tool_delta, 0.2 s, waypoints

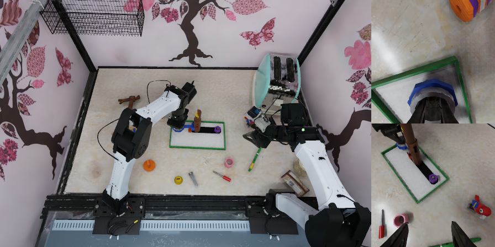R 256 740 378, -51 75 43, 65 0 76, 56. L -32 872 478, -2 100 4, 37 -3 93, 19. Camera 918, 0 87 49, 100 0 0

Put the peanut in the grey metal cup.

R500500500500500500501 L500499491500500500501
